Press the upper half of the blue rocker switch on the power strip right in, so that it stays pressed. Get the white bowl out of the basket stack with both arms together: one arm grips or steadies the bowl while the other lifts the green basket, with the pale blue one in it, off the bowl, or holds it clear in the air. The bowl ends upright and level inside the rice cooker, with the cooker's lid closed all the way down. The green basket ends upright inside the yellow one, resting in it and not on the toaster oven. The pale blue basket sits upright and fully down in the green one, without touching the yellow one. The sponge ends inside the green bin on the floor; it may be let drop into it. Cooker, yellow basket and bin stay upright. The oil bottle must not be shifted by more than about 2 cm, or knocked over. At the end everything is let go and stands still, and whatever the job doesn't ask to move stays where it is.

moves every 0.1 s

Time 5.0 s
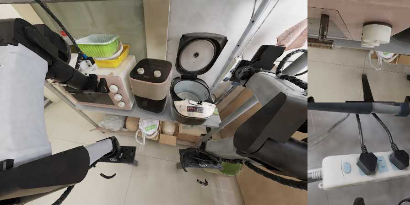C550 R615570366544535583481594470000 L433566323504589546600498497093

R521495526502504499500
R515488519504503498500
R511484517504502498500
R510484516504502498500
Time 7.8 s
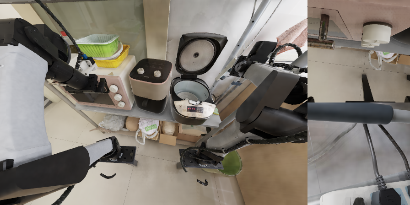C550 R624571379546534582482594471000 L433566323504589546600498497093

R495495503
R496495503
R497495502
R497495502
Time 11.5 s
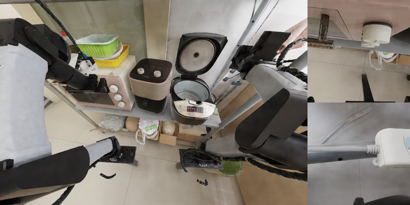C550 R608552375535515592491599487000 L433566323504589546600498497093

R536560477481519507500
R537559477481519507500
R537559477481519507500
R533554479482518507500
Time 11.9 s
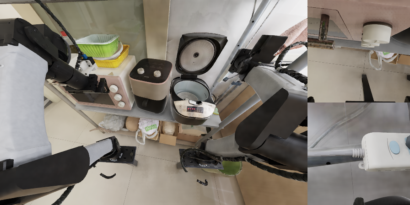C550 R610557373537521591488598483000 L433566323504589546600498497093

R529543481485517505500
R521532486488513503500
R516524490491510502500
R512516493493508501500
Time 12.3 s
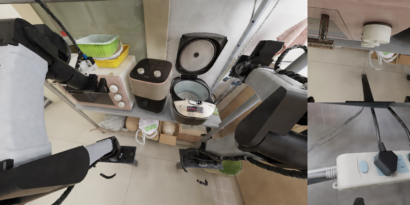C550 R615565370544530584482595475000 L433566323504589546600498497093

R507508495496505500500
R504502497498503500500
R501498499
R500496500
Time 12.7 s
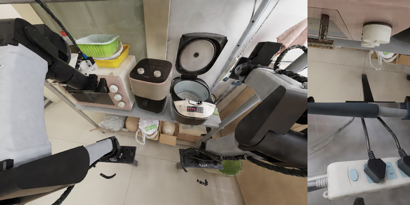C550 R616568368548534581481594472000 L433566323504589546600498497093

R499495501
R499495502
R499495502
R499495502
R499495502
R499495502
R499495501
R500496501
R499497501
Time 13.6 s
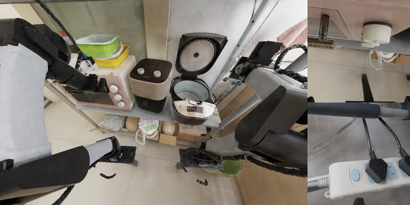C550 R617567368548534581481594472000 L433566323504589546600498497093

R499498501
R499498501
hold
R486497496502496499500 L497495499504499498494
R471495492502493499500 L494490499508498497494
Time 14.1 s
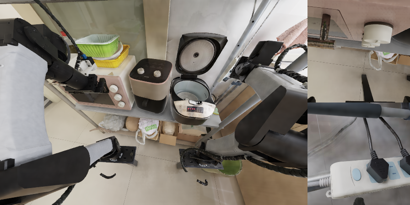C550 R616567368547533582481594473000 L432566323503588547600497499089

R471495490502494499500 L495489499508499497500
R463493487503492498500 L498486500511501496493
R460497486502491499500 L498483501512501495493
R457502485501490499500 L496481502514501495500
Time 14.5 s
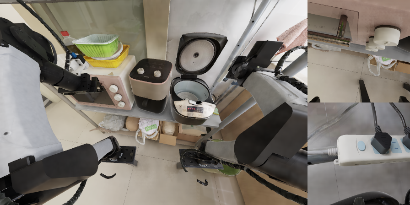C550 R605563365541528587485596476000 L429564322504584553600493504081

R454499487501488499514 L497479504516502495493
R454499487501487499506 L498477505517502495493
R457501489500488500500 L499476506517503495500
R457501491500486500500 L499477509518503495493
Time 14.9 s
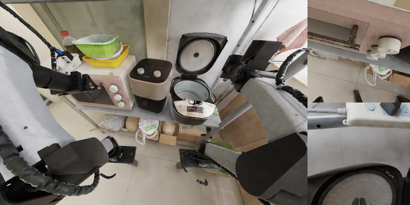C550 R591558363530523593489597479003 L425560322506577563599486508073

R456500494500484500500 L497477512519503495493
R462502495500485500500 L498480512517503496500
R459501496500483500505 L496482514517503495494
R457500496500482500505 L495484516517502495494
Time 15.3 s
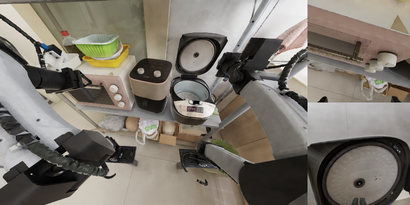C550 R580554362515520597492598481004 L422556324507567574598481508064

R460501496500483500505 L494487515516502495500
R459497496501483499500 L493486516517502495493
R457494496503482499500 L492484517518501494493
R460494496503483499500 L493484515516500494500
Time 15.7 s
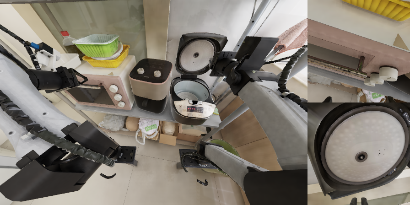C550 R567552363498518598494598482006 L418554328509557582596475508057

R459490495504483499500 L493483516517500494494
R458486495505482499500 L491481516518499494494
R461484495506483498500 L492483514516499494500
R460479495507483498507 L491481514517499495493
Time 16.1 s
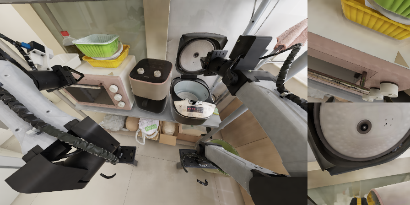C550 R555551362481516597496598483008 L415552332509546588594468507050

R458476495508482498507 L490480514518499495493
R461478496508483499500 L491482512517499495500
R460481499507483499500 L490480513517499495493
R458484501506483499500 L490479513517499495493
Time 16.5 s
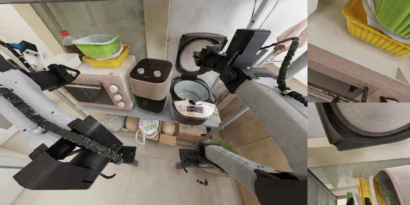C550 R543545362465511593498599488013 L411551336508534594592461506040

R459485501506484499500 L491479512517499496500
R458484502506484499505 L490479511517499496494
R458484503506484500505 L490477511517498497494
R456485505505484500500 L490477511517498497500
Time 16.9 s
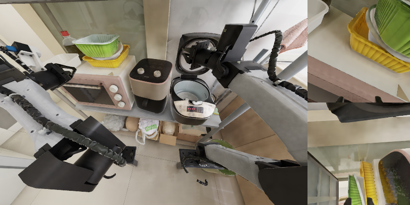C550 R530542364449508586499600490017 L407549339505521598589454505033

R454486505505484500500 L491477510516499498495
R454487505504484500500 L492477509515499499495
R454486505504484501500 L493478508514499499500
R455486505504484501506 L497481506511500500500
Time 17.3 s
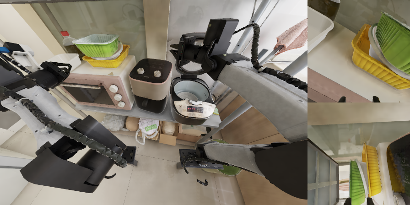C550 R515539367436507576500600491019 L403546342502510600586449503028

R454487505504484501506 L500485503507501501500
R454487504504483501500 L503487502505502503500
R454487504504483502500 L503491501503502503500
R456488503503484502500 L504493501503502502500
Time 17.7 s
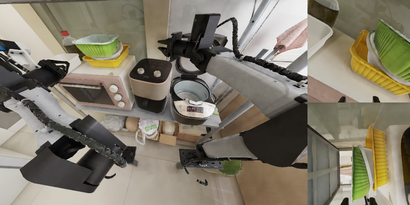C550 R501536370424505565501600493023 L402544343502506600586450501028

R461489502503486502500 L504495501502502502500
R468491500502488502500 L504496501
R474492500502490501506 L503498500
R478493499502491501506 L502499500
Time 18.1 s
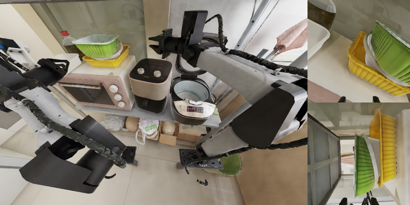C550 R491534371417503555500600495027 L403543343503504600587451499028

R481495499501493501500
R483498499501494501500
R486499499500495501500
R487498499500495501500
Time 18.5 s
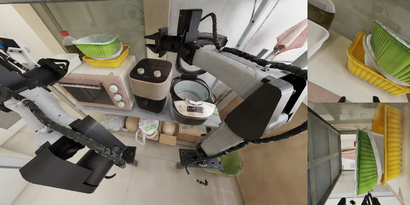C550 R487533372414502551500600496028 L403543343504504600587451499028

R487498499501495501500
R487497499501495501500
R488498499500496500500
R491499499500497500500
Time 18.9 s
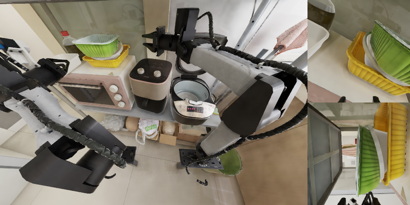C550 R484532372412501548500600497028 L403543343504504600587451499028

R494500498
R496503498
R496504498
R496504498
R496504499
R497504499
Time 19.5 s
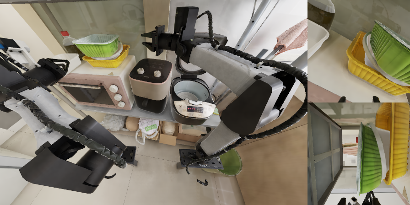C550 R483532372412501547500600497028 L403543343504504600587451499028

R498504500
R499503500
hold
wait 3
R485501501500498501500
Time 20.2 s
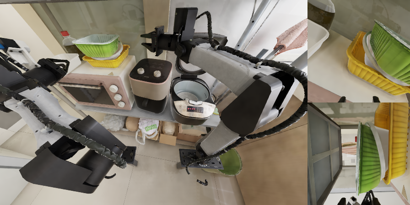C550 R483532372411502546500600496029 L403543343504504600587451499028

R470501502499495502500
R472500502499496502500
R471497503500496503500
R471492503501497504500
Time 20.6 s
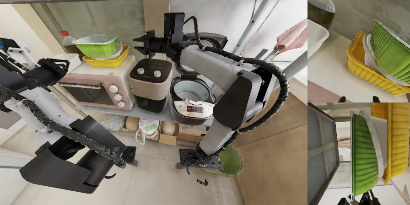C550 R472535372408503540500600492029 L403543343504504600587451499028

R467487503502496505500
R462489503502496505500
R464491505501497504500
R470492506501498504500
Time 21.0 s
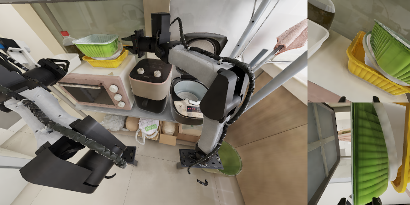C550 R459535372405501532498600492029 L403543343504504600587451499028

R475492506501499504500
R480493507
R483493507500501503500
R489494506
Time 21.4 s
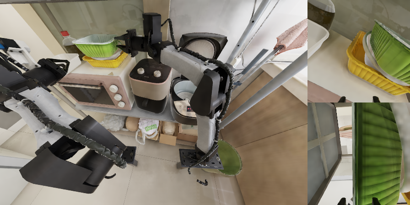C550 R451533373404498530496600492029 L403543343504504600587451499028

R492496506
R494497507
R493497508
R494500507
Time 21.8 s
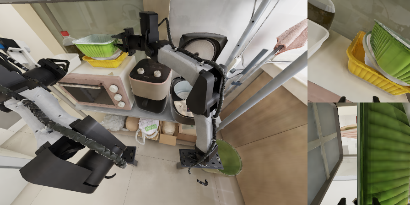C550 R448532374404497530495600493029 L403543343504504600587451499028

R494501507
R493501507
R493500507
R495501506
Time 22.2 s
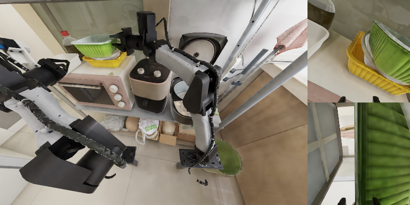C550 R446532374405497530495600493029 L403543343504504600587451499028

R497502504
R500501504
R500500504
R500500504
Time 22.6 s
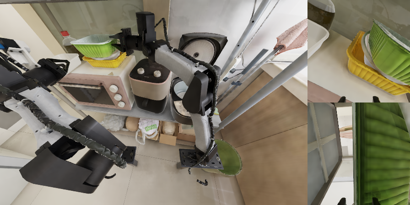C550 R445533375405498530495600492029 L403543343504504600587451499028

R500500504
R500500503
R500500502
hold
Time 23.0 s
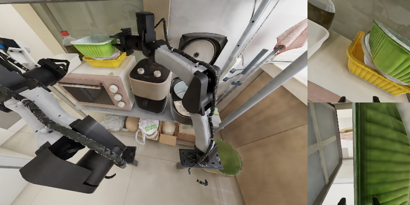C550 R446533375405498532495600492029 L403543343504504600587451499028

hold
hold
R500499500501500500486
R500499500501500500486
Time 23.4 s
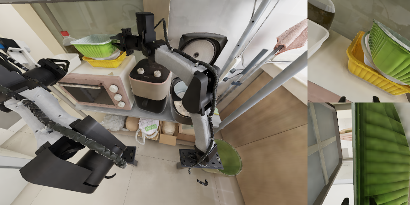C550 R445533376405498532495600492019 L403543343504504600587451499028

R500499500501500500493
hold
hold
hold
R500499500501499500492
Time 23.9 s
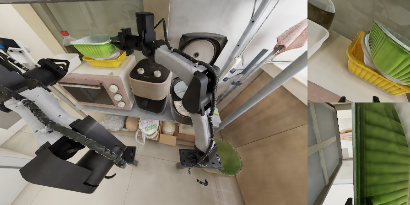C550 R445533376405498532495600492012 L403543343504504600587451499028

R500499500501499500492
hold
hold
hold
hold
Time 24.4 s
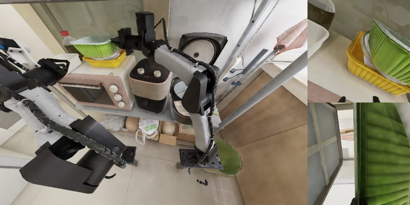C550 R445532376405497532495600492005 L403543343504504600587451499028

R501501500500500500496
hold
R501498499
R501495499501500502497
R501487497502500504497
R501480495503500507497
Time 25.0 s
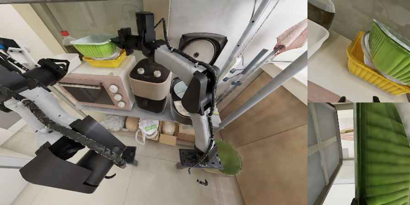C550 R445532376405497532494600492005 L403543343504504600587451499028

R501472493504500510497
R501465491505500513497
R501463486505501513497
R501463482505501513497
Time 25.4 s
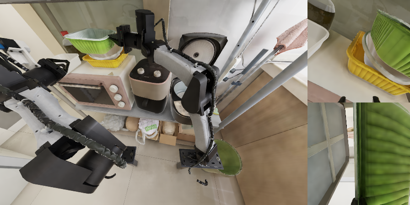C550 R444529375405491531488599494004 L403543343504504600587451499028

R502466478504502512497 L500500501
R506462472504504512497 L500499502499501500500
R520456469506506512497 L500497509497505500500
R532450467507507512497 L499495515495508500500
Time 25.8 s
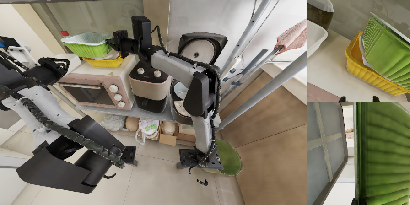C550 R442532370406490533487599492004 L403541344505505600587452498028

R547448472508508512497 L498495520492511500500
R556451478508509511497 L500498521491513499500
R556457482507509510497 L503500519490513499500
R559463488506510509497 L504503518490514498500
